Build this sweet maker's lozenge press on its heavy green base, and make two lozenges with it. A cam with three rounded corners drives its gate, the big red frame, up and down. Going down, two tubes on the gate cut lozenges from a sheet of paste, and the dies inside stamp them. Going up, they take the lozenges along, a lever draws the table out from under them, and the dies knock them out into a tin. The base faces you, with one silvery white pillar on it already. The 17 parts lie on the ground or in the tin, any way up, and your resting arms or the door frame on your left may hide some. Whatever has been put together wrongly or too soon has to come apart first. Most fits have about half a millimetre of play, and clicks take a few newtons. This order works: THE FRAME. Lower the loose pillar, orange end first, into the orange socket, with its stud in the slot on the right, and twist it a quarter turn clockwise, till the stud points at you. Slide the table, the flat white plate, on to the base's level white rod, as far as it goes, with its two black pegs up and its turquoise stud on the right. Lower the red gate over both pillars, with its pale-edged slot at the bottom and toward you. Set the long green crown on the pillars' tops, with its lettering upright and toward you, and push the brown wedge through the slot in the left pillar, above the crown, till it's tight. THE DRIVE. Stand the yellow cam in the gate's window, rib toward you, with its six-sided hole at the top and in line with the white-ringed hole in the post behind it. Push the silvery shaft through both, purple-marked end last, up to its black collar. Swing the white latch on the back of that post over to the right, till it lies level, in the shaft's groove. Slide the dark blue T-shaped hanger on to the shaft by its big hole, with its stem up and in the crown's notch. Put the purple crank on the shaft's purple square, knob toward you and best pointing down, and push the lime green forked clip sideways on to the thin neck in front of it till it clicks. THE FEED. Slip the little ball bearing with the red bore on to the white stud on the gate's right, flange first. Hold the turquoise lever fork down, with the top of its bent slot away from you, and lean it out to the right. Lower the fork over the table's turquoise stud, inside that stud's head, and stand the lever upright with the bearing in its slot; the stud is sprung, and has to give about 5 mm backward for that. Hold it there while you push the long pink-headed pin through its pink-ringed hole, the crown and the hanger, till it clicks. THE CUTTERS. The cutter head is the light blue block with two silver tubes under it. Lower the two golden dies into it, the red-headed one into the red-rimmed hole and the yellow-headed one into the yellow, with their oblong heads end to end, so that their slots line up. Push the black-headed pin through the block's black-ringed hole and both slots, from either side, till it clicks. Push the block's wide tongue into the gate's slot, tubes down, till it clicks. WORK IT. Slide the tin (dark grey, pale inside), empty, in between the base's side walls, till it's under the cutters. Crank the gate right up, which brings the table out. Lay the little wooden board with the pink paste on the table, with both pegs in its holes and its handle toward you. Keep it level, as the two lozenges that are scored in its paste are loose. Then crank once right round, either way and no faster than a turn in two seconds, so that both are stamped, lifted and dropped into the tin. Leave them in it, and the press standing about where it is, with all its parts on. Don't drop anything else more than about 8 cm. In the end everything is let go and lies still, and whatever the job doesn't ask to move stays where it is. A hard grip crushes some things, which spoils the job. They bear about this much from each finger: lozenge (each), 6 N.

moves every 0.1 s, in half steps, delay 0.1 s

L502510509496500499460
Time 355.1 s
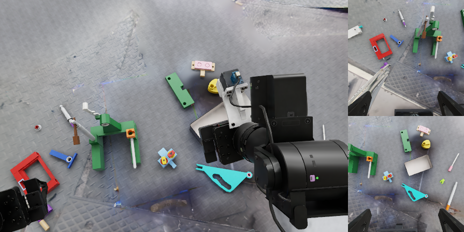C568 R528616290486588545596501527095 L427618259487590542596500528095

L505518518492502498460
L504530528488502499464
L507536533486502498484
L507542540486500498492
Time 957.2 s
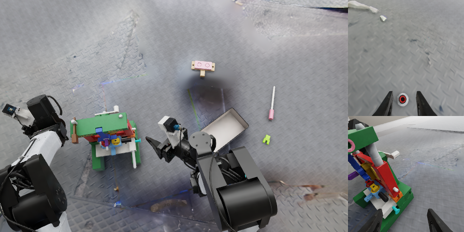C568 R484681310422526556561520576063 L370699326420552529533498595034

L504528493494496498500
L503516497
hold
L499494504
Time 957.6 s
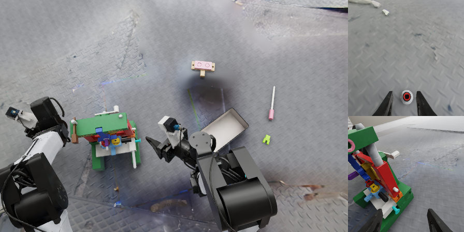C568 R484681310422526556561520576063 L370704324420554525530500595034

L499494504
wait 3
L499508502
L499518504
L499528504
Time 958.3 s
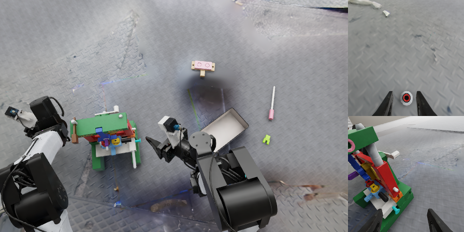C568 R484681310422526556561520576063 L369703324419553525530500595034

L498534506
L498532506
L495526509
L495512509
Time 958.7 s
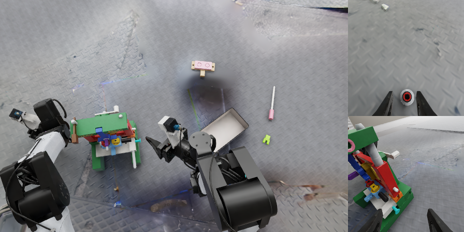C568 R484681310422526556561520576063 L369709324420554524530502595034

L496508507
L498508508
L498510508
L498516506
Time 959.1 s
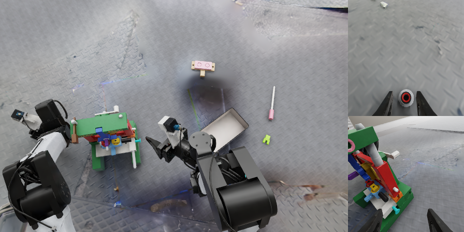C568 R484681310422526556561520576063 L369711325420554525530501595034

L499518504
L499516504
L498508506
L500500508
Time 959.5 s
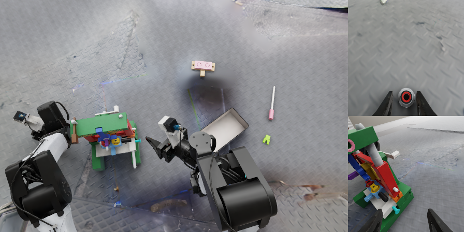C568 R484681310422526556561520576063 L369714324420554524530501595034

L498496508
L498496508
L499498504
L499498504
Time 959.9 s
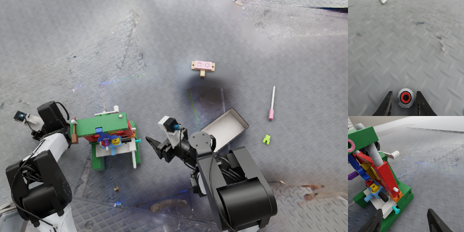C568 R484681310422526556561520576063 L369714325420554525530501595034

hold
hold
hold
L502504501
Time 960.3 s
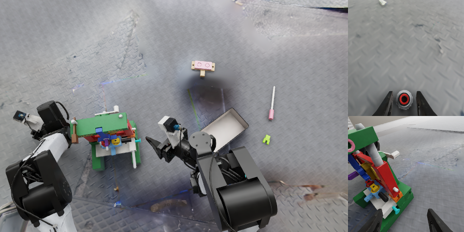C568 R484681310422526556561520576063 L369713325419553526530500595034

L502504499
L501504498
hold
hold
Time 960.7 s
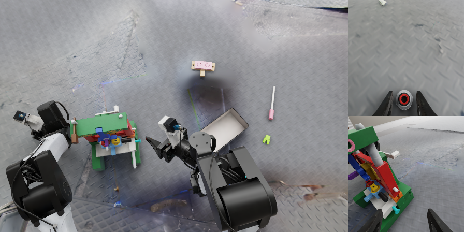C568 R484681310422526556561520576063 L369714325419553526530500595034

L502504501
L500508500
L500506500
L500504500
hold
L499496504
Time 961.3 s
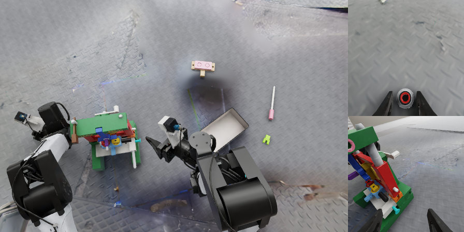C568 R484681310422526556561520576063 L369715325419553525530500595034

L499496502
L499496502
L501496504
L501496502
L499496502
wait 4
L499498502500500500465
L499498502500500500465
L499498502500500500476
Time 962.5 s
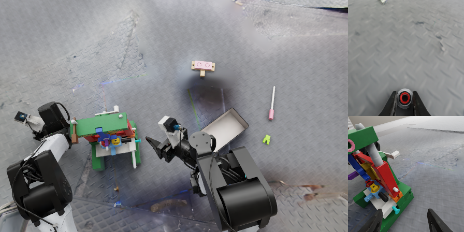C568 R484681310422526556561520576063 L369715325419553525530500595024

L499498502500500500477
L499498502500500500477
hold
hold
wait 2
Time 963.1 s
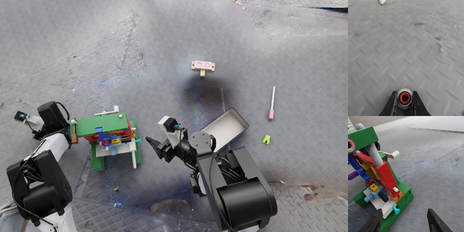C568 R484681310422526556561520576063 L369715325419553526530500595024

hold
L501502498500500500514
L501502498500500500510
L501500498500500500508
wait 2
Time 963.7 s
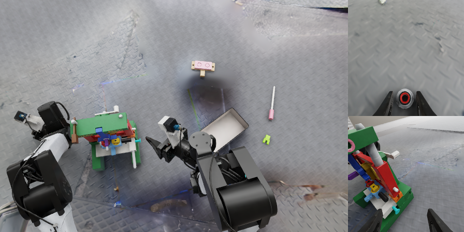C568 R484681310422526556561520576063 L369715325419553526530500595034

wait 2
L500498500
L500496500
L500492500
L500490500
L500490500
L500490500
L500490500
L500490500
L500490500
L500492500
L499490502
L499488504
L499488504
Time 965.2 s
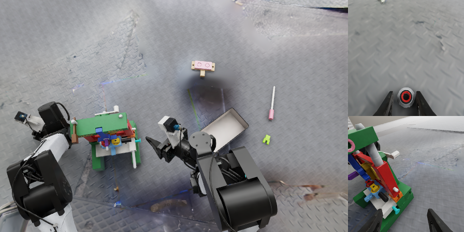C568 R484681310422526556561520576063 L369715325420554525530500595033

L499488504
L499488504
L497492503
L499498502
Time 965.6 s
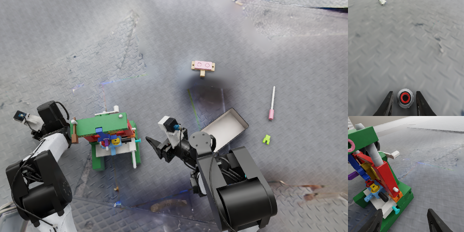C568 R484681310422526556561520576063 L369714325419553526530500595033

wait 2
L498506499
L498510499
L498510501
L499508502
L499510502
L499508502
L499508502
L499508502
L499508502
L500510500
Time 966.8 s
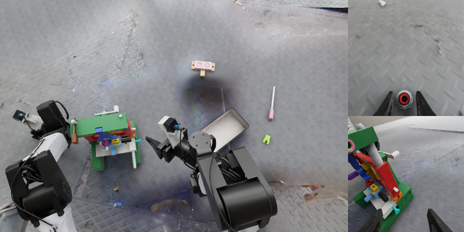C568 R484681310422526556561520576063 L369713326419553526530499595033

L501514498
L501514496
L501514496
L501516496
L503514497
L502510499
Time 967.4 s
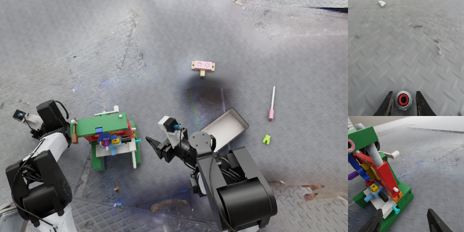C568 R484681310422526556561520576063 L369713326419553526530499595033

hold
hold
hold
L500498500500500500466
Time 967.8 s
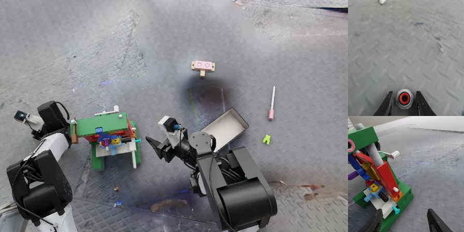C568 R484681310422526556561520576063 L369714326419553526530500595033

L500498500500500500466
L500498500500500500484
L500498500500500500483
L500498500500500500483
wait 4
R524504490491498487484 L501486498
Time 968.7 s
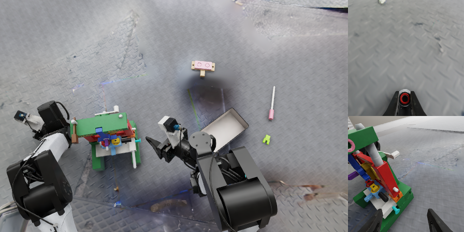C568 R484681310422526556561520576063 L369714326419553526530500595017

R549508483484496475484 L503472497
R574510473479494463492 L506462493
R582520461475490457500 L509450492
R572540452470486458500 L504420495501500502490
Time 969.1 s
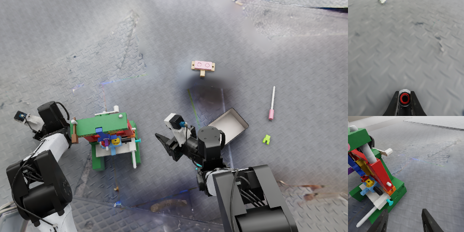C568 R492678310426536557565515575048 L369714325420554525530500595017

R563548447467486462500 L500390500
R555544445468486466500 L498370506505498505490
R557534448472486467500 L498362508504500507490
R559524452476486468500 L501368502502500507490
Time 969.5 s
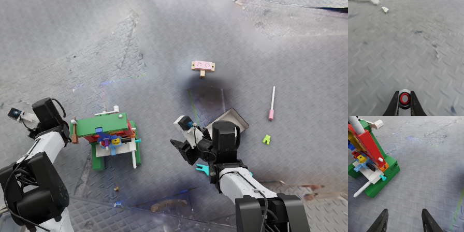C568 R504683305433556549565512575048 L369704325419553526530500595017

R562520457476488468500 L505382497498500506490
R563520455476490466500 L510388493496500505490
R566518452476490466500 L510386493496502505490
R566516452478490467500 L510384493496502507490
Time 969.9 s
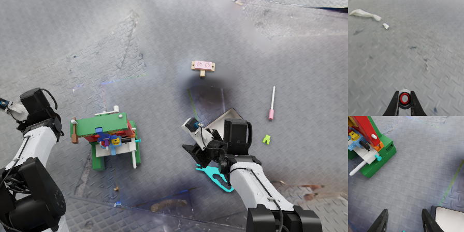C568 R513685302441569542564509576048 L369689326419551528532499595017

R568514453478490469500 L512378495498504508490
R567514455478490467500 L513374498497506510490
R567512455478490469500 L513374499497506510490
R567512455476490468500 L524374505495510511490
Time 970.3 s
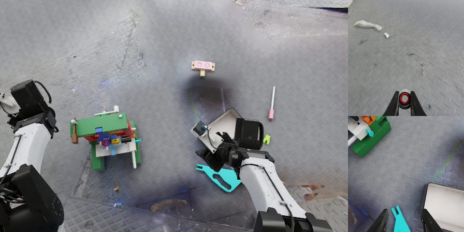C568 R524687297452581534564505577048 L371676326419550529535502594017

R569512453476490468500 L533372509492516512490
R568512453476490468500 L540376512490518512490
R566516450473490470500 L553384517490522512490
R568518451473490470500 L562392524488524511490
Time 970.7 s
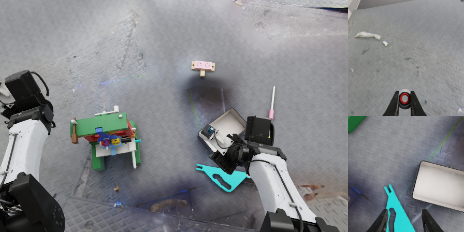C568 R535688294465590527562501578048 L375663329419549533542508590017

R568518453473492470500 L568404524488526511490
R568518451473492470500 L576412526487528511490
R568518451471492469500 L578418524487528511490
R566516452473492470500 L576420524487528511490
